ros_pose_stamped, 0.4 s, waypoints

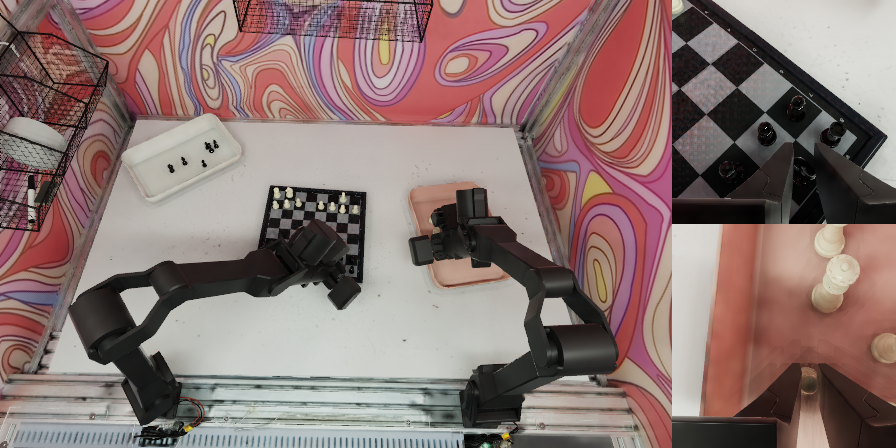R 345 -266 28, 43 11 -89, 24 -97 0, 8. L 277 -30 51, 43 -51 -74, -77 -64 0, 11. Camera -92 -19 848, 51 0 -86, 3 -100 2
right_pose: {position: {x: 0.3450, y: -0.2656, z: 0.0281}, orientation: {x: -0.966, y: -0.118, z: -0.228, w: 0.027}}
right_gripper: {position: 0.0078}
left_pose: {position: {x: 0.2772, y: -0.0297, z: 0.0515}, orientation: {x: 0.845, y: -0.397, z: 0.323, w: 0.152}}
left_gripper: {position: 0.0109}

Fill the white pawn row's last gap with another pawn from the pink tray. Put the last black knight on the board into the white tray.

right_pose: {position: {x: 0.3440, y: -0.2661, z: 0.0605}, orientation: {x: -0.966, y: -0.115, z: -0.231, w: 0.025}}
right_gripper: {position: 0.0000}
left_pose: {position: {x: 0.2767, y: -0.0290, z: 0.0785}, orientation: {x: 0.845, y: -0.397, z: 0.323, w: 0.152}}
left_gripper: {position: 0.0000}
